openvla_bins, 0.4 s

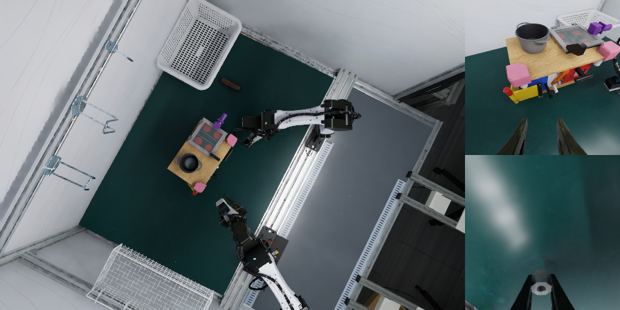R 140 -113 1343, 2 5 100, -65 -75 5, 21. L -36 173 1146, -50 -68 53, 81 -58 3, 35. Camera 1378, 0 -4 -100

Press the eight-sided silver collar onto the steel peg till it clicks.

128 128 128 128 128 128 0 128 128 128 128 128 128 100
